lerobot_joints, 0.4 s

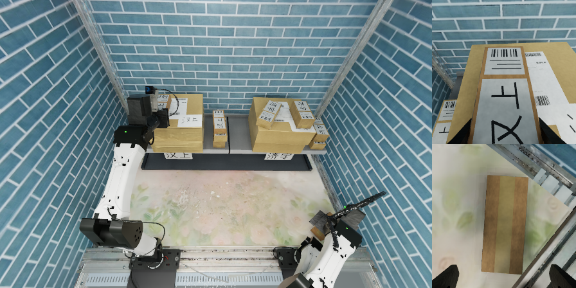R joints -50 31 25 -57 0 2, 98 -420 77, 28 -34 -90, -78 -63 0, 91. L joints -3 87 104 -41 -3 -1, 450 287 412, 91 -1 -42, -1 -100 0, 55. Camera -103 70 881, 64 -2 -77, -1 -100 2
{"right_j1.pos": -49.8, "right_j2.pos": 30.7, "right_j3.pos": 24.9, "right_j4.pos": -57.3, "right_j5.pos": 0.1, "right_j6.pos": 1.7, "right_grip.pos": 97, "left_j1.pos": -2.9, "left_j2.pos": 87.4, "left_j3.pos": 103.8, "left_j4.pos": -40.9, "left_j5.pos": -2.7, "left_j6.pos": -1.0, "left_grip.pos": 59}

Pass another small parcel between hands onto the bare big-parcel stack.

{"right_j1.pos": -47.8, "right_j2.pos": 41.8, "right_j3.pos": 16.5, "right_j4.pos": -36.9, "right_j5.pos": 2.6, "right_j6.pos": 7.7, "right_grip.pos": 98, "left_j1.pos": -3.3, "left_j2.pos": 84.2, "left_j3.pos": 92.8, "left_j4.pos": -32.3, "left_j5.pos": -3.6, "left_j6.pos": -1.2, "left_grip.pos": 16}
